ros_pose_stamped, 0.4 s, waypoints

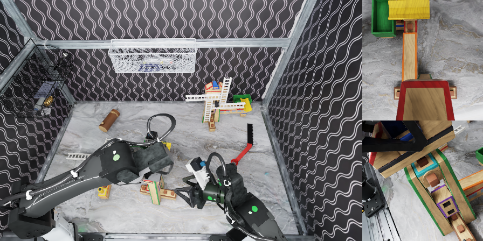R 149 -102 236, 31 87 -38, 79 -46 -40, 57. L 205 3 268, 48 -9 -87, -19 -98 0, 31. Camera -101 -108 914, 62 1 -79, 1 -100 -1
right_pose: {position: {x: 0.1490, y: -0.1021, z: 0.2365}, orientation: {x: -0.769, y: -0.313, z: -0.372, w: 0.414}}
right_gripper: {position: 0.0571}
left_pose: {position: {x: 0.2046, y: 0.0027, z: 0.2684}, orientation: {x: 0.963, y: -0.091, z: 0.254, w: 0.024}}
left_gripper: {position: 0.0311}

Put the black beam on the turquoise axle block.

right_pose: {position: {x: 0.1495, y: -0.1020, z: 0.2376}, orientation: {x: -0.768, y: -0.316, z: -0.375, w: 0.412}}
right_gripper: {position: 0.0579}
left_pose: {position: {x: 0.2043, y: 0.0035, z: 0.2649}, orientation: {x: 0.964, y: -0.086, z: 0.250, w: 0.023}}
left_gripper: {position: 0.0002}
